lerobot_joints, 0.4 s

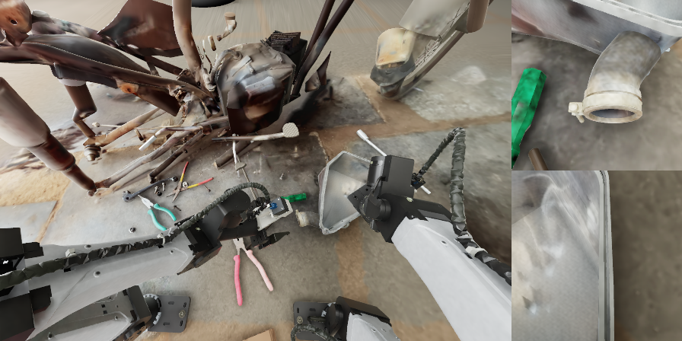R joints -12 71 39 -30 19 42, 265 -343 88, 36 -42 -84, -84 -54 -9, 40. L joints -47 91 30 29 22 13, 220 -97 75, 26 -82 -50, -95 -30 1, 73. Camera 86 -44 560, 52 4 -86, 4 -100 -2
{"right_j1.pos": -12.0, "right_j2.pos": 71.2, "right_j3.pos": 39.1, "right_j4.pos": -30.3, "right_j5.pos": 19.5, "right_j6.pos": 41.8, "right_grip.pos": 43, "left_j1.pos": -47.0, "left_j2.pos": 91.1, "left_j3.pos": 29.7, "left_j4.pos": 28.7, "left_j5.pos": 22.0, "left_j6.pos": 13.2, "left_grip.pos": 78}

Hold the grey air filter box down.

{"right_j1.pos": -12.9, "right_j2.pos": 72.5, "right_j3.pos": 37.9, "right_j4.pos": -28.2, "right_j5.pos": 18.4, "right_j6.pos": 40.4, "right_grip.pos": 26, "left_j1.pos": -47.0, "left_j2.pos": 91.1, "left_j3.pos": 29.7, "left_j4.pos": 28.7, "left_j5.pos": 22.0, "left_j6.pos": 13.2, "left_grip.pos": 77}
